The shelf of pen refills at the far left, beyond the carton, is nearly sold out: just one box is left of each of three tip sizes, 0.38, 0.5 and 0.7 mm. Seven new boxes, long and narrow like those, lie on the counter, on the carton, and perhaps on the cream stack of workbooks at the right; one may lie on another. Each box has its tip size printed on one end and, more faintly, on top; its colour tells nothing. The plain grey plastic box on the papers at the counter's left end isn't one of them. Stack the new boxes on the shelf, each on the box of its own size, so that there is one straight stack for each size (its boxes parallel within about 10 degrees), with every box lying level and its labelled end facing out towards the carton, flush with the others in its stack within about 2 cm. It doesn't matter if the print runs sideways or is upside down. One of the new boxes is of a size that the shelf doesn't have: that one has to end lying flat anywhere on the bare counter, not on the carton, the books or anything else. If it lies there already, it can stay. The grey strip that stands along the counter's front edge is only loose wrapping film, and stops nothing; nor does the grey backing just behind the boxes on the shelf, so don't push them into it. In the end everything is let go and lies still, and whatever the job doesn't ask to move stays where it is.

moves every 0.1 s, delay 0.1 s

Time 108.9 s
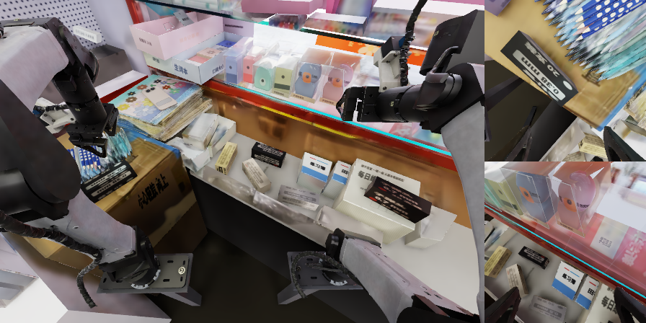C550 R568565346498557582600500503093 L412595337482598502476494597071

L481531478492447504500
L485527478491456504500
L488523479491464504500
L491515483492476504500
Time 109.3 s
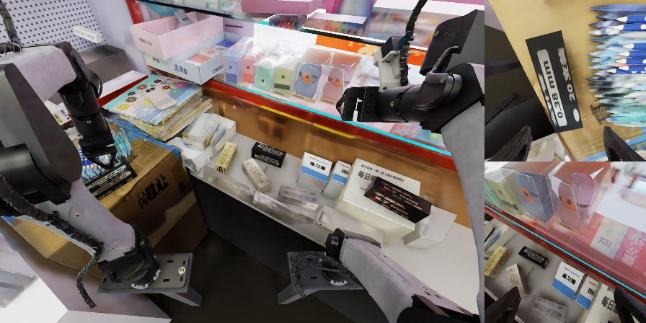C550 R568565346498557582600500503093 L408604333484598488436499577071

L494510485493484503500
L495505487494490502500
L496503487494494501500
L497503487494496501500
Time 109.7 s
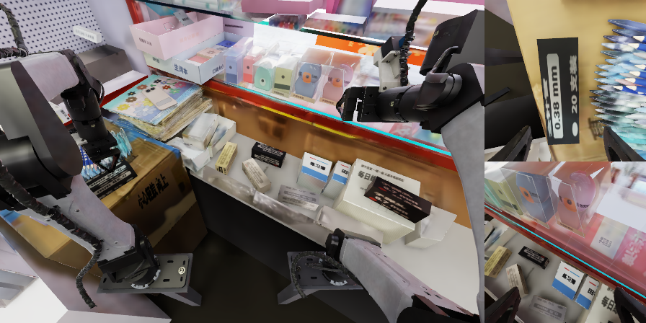C550 R568565346498557582600500503093 L407606332484598486428498569071

L498503487494497501500
L498502487494498501500
L498502487494498501500
L498501489494499500500
